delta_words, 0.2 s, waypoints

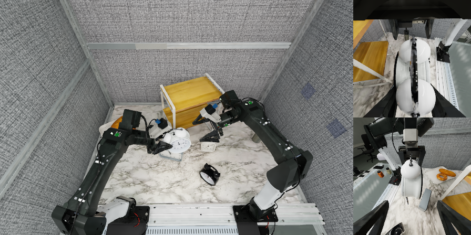R 94 548 382, -91 33 -24, -23 7 97, 92. L -36 573 347, 85 50 18, 24 -6 -97, 55. Camera 880, 0 77 64, 100 0 0

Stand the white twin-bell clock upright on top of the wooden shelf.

R right 0 tipaway 0 L down 1 tipaway 0 close 41
